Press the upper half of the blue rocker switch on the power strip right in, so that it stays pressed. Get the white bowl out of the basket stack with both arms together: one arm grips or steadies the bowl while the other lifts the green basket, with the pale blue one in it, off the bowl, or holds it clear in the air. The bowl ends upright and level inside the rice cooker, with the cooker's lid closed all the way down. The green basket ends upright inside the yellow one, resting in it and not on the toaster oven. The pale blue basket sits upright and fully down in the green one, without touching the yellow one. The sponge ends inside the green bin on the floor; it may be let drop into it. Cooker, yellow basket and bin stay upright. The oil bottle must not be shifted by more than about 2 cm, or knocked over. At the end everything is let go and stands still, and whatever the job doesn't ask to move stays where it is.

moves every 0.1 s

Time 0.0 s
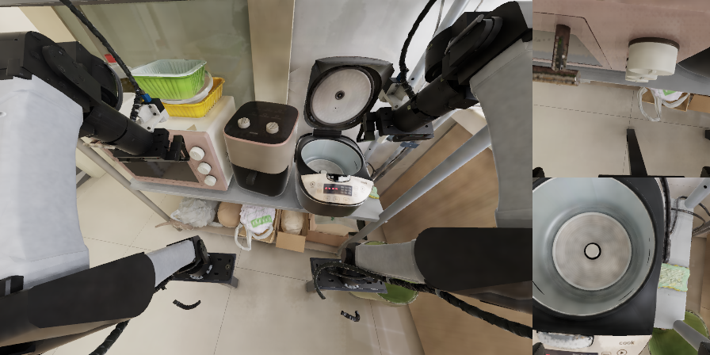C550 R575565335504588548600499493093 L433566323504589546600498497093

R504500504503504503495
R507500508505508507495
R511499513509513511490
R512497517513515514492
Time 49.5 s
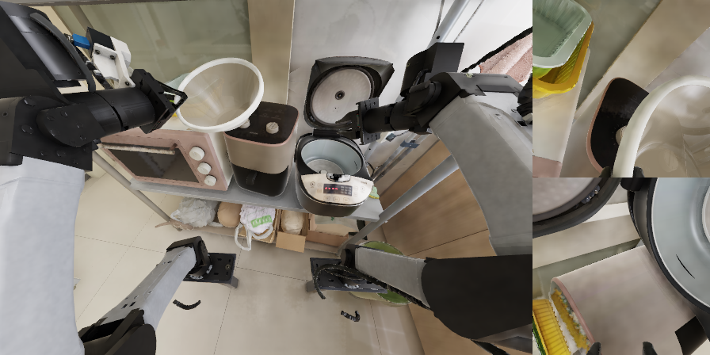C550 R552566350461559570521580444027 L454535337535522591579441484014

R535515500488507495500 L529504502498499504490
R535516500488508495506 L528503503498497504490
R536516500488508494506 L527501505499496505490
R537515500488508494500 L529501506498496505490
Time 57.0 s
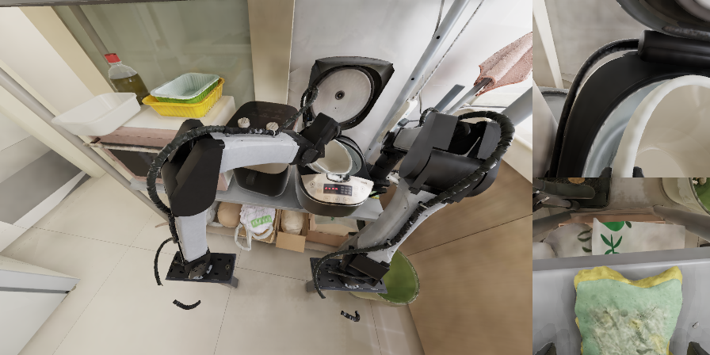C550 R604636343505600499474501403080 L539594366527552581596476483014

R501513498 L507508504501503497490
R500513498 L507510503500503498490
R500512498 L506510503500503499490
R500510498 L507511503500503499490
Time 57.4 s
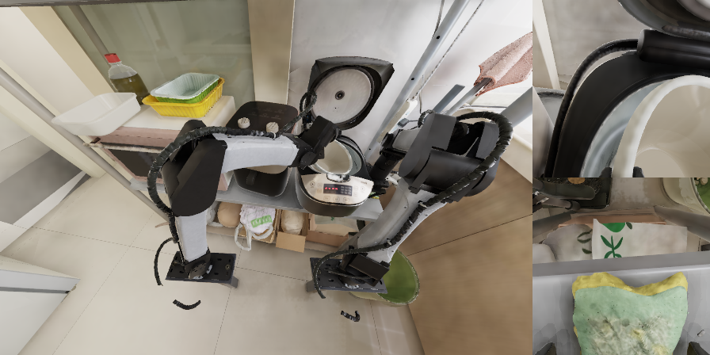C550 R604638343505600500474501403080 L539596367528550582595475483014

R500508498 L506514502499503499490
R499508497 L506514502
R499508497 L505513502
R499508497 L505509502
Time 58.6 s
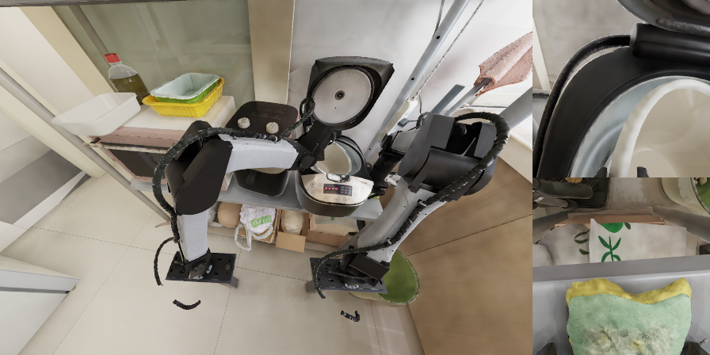C550 R604639343504600499475500403080 L541598367532549581594472480022

L498507499
L497509498498499503500
L497508498498499503500
L497508498498499503500
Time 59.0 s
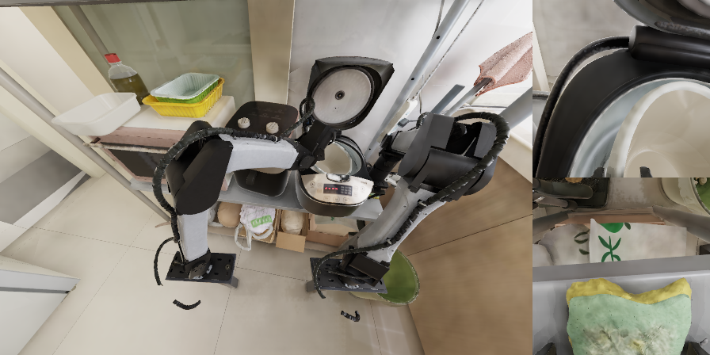C550 R604639343504600499475500403080 L541598368532548582594472480022

L497508498498499503500
L497508498498499503500
L497508498498500503500
L497507498498500503500
L497507498498500503500
L498506498
L498506498
L498506498
L498505499
L498505499
L498505499
L498505498
L498505498
L498505499
L498505499
L498505498
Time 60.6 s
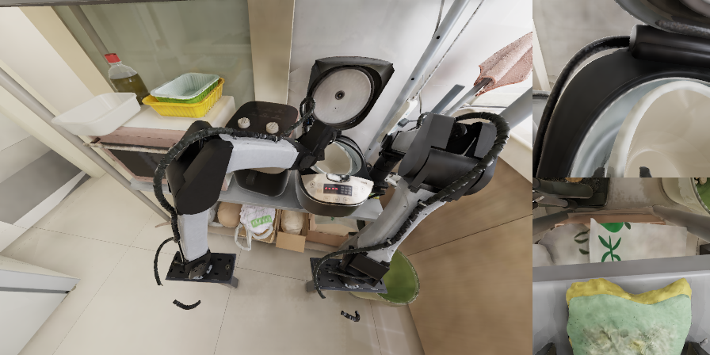C550 R604639343504600499475500403080 L541598368531549581594473480022

R500501499499500501475 L498502495
R500501499499500501475 L497499492
R499501498499500501465 L495495489
R498501498499500500476 L494490486
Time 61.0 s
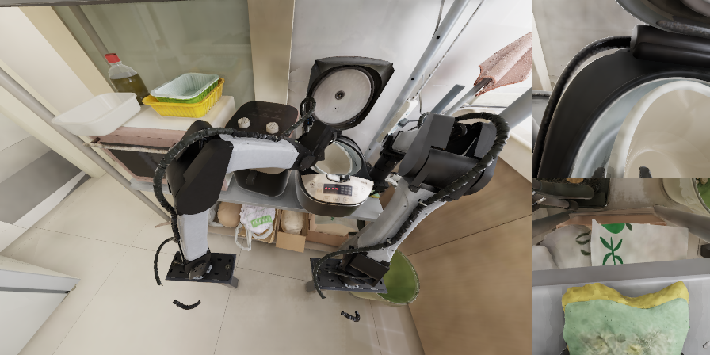C550 R605639343504600499474500403054 L541598367531549582594474481022

R498500498499500500475 L495483483499502502509
R498500497499500500475 L496475481499505503509
R497496495499500500475 L499464481499509504511
R497492493499500499490 L502454483500513505507
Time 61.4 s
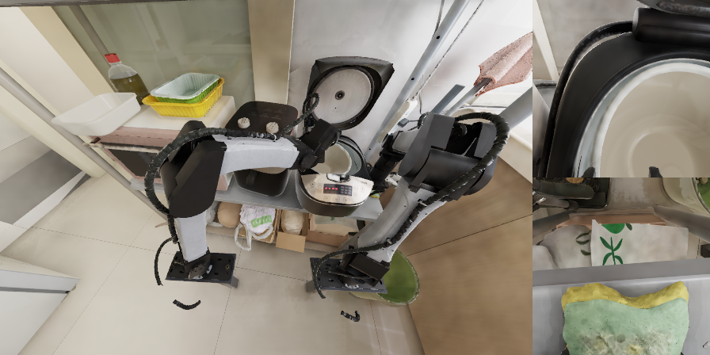C550 R605639343504600499474500403054 L539598363529555578596481479034

R497483490499500498490 L507442485502517504511
R496475487498500497490 L510431486504519502508
R496462487498500497490 L513419487506520500511
R497463491 L513421492508516494507
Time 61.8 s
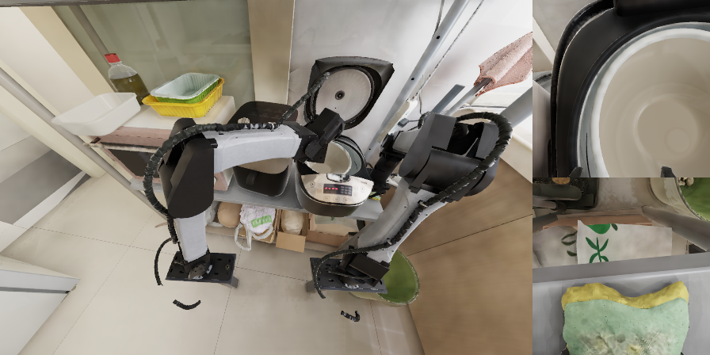C550 R603638339503600493474494404054 L539594359530566569594494465048

R500465499503500497490 L512428496509511489500
R503456505506500495490 L511428495509512490500
R504442508507500495490 L514422495509514491505
R504445509508500495490 L516421498511512488505
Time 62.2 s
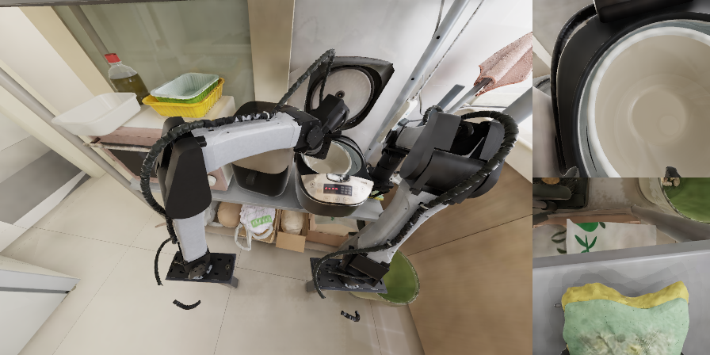C550 R603632337503600491474492404054 L539587356533568565590498456053

R504437508508500495490 L516423497510513489500
R501446504506500496490 L512440497509510490500
R500451503505500497490 L512442500509508488500
R499457503506499497490 L513450502510505487500
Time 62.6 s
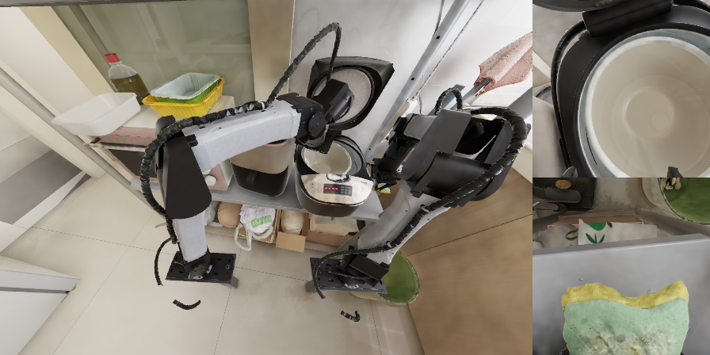C550 R604623338504600492474493404054 L540582354536570562587500450054

R499461502506500497490 L513452503510504486500
R500462503507500496490 L514450504510503485500
R501462505507499496490 L513450506510503484500
R501461506508499495490 L513451506510502485500
